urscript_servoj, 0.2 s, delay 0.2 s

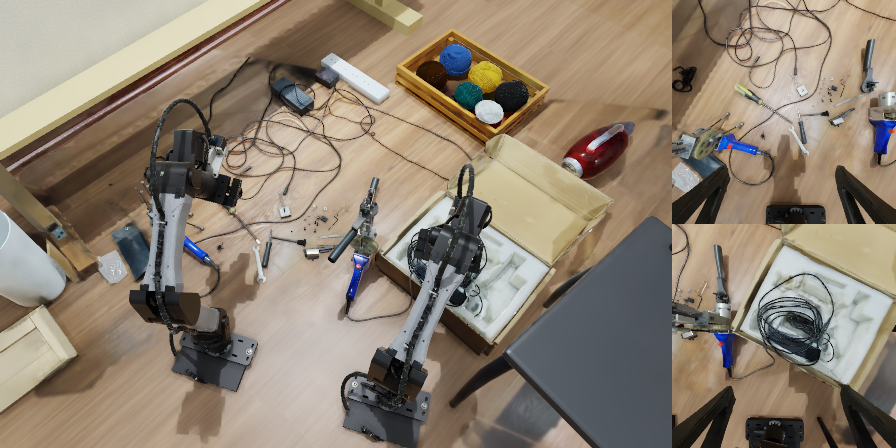R joints -12 77 98 -85 -7 -12, 273 -268 309, 45 3 -89, 3 -100 -2, 93. L joints 13 77 99 -83 7 11, 279 276 322, 50 0 -86, 1 -100 1, 93. Camera -264 -190 1260, 48 16 -86, 29 -96 -1
servoj([-0.2047, 1.3476, 1.7070, -1.4794, -0.1141, -0.2007]) # right
rq_move(0) # right
servoj([0.2293, 1.3366, 1.7293, -1.4467, 0.1156, 0.1865]) # left
rq_move(0) # left

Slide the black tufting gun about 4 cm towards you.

servoj([-0.1169, 1.1707, 1.4176, -1.3273, -0.0775, -0.1131]) # right
rq_move(111) # right
servoj([0.0049, 1.2875, 1.6984, -1.4201, -0.0011, -0.0099]) # left
rq_move(139) # left
